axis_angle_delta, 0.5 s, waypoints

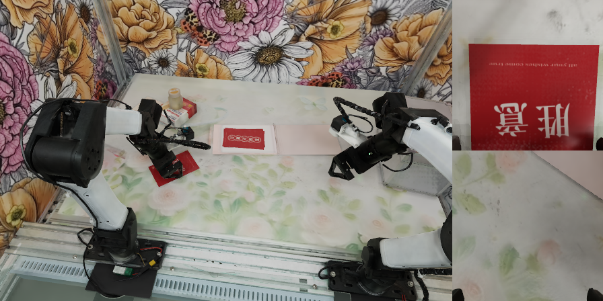R 258 -248 122, 27 29 -92, 66 -75 -5, 95. L 284 251 22, 23 -27 -94, -78 -62 -2, 94. Camera -246 20 723, 65 7 -76, 11 -99 0

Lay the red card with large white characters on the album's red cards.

right position: 0.3 -0.3 0.4; rotation: -0.43 -0.76 -0.48 2.4; gripper: 9.5
left position: -0.2 -0.1 -0.7; rotation: 0.20 0.98 0.01 1.6; gripper: 9.5
